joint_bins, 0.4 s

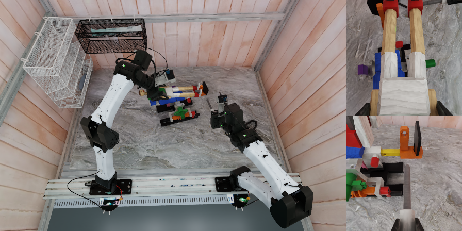R joints 20 51 41 -23 2 8, 293 -201 198, 79 26 -56, 24 -96 -10, 15. L joints -26 115 128 -77 32 50, 370 28 267, 10 -63 -77, -99 -13 -3, 66. Camera -148 -5 966, 49 0 -87, -2 -100 -1

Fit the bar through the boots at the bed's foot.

127 128 128 136 132 125 0 120 158 171 128 122 106 68
